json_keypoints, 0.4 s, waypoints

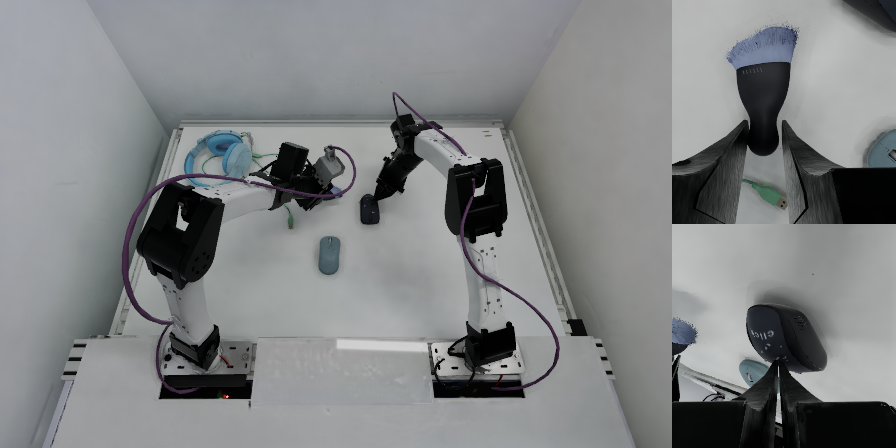R 426 -96 46, -3 44 -90, -39 -83 -39, 0. L 418 65 69, 48 -53 -70, -82 -55 -15, 25. Camera -110 13 856, 49 0 -87, 0 -100 0
{"right": {"points": [429.4, -148.3, 153.6, 430.1, -87.6, 49.6, 422.3, -104.2, 41.8]}, "left": {"points": [360.9, 128.4, 153.3, 399.5, 52.9, 65.5, 436.7, 77.6, 72.2]}}

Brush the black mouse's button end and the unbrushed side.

{"right": {"points": [425.8, -150.1, 130.0, 421.9, -98.3, 21.4, 413.9, -115.6, 15.3]}, "left": {"points": [430.1, 129.0, 146.6, 471.6, 48.6, 67.3, 489.6, 56.2, 71.4]}}
